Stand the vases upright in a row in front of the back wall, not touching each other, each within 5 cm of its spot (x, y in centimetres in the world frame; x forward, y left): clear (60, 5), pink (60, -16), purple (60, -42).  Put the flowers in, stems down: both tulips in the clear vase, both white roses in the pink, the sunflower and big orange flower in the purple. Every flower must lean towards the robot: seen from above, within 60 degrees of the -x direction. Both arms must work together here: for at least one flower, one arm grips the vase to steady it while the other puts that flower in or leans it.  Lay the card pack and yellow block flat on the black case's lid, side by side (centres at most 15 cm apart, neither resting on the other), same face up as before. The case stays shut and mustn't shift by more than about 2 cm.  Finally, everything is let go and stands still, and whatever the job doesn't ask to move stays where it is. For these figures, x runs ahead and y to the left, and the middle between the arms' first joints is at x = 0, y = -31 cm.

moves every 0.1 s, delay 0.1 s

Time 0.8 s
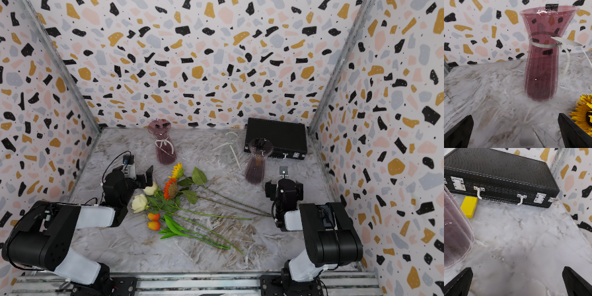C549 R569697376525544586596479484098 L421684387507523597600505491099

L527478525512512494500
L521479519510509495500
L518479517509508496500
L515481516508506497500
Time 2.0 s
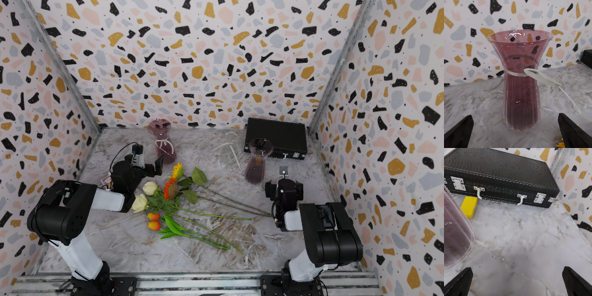C549 R569697376525544586596479484098 L431681400524513596597501476099

L505491505504502498500
L505491505504502498500
L505490505504502499500
L504490504504501499500
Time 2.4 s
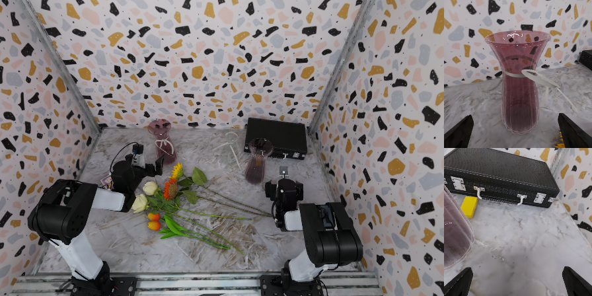C549 R569697376525544586596479484098 L432681400525513596597501475099

L503490503503501499500
L502495501
hold
hold
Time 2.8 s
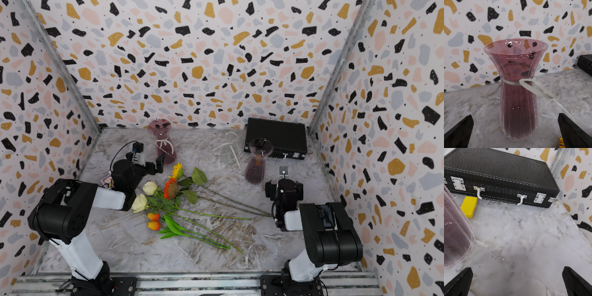C549 R569697376525544586596479484098 L433678401526510596597500474099

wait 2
L504499511500498500500
L509498522
L511498532500496500500
L509504535498494500500
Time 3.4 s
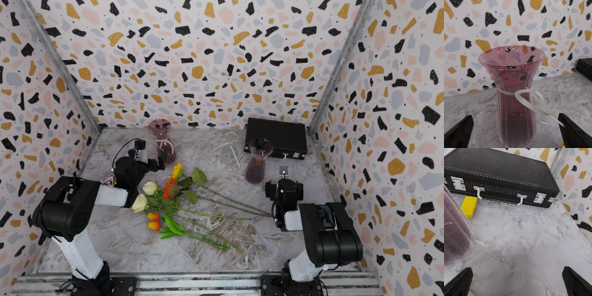C549 R569697376525544586596479484098 L436676405527507596596500473099

L505509536496494501500
L503513536495495501500
L501513534495496501500
L501514532494496501500
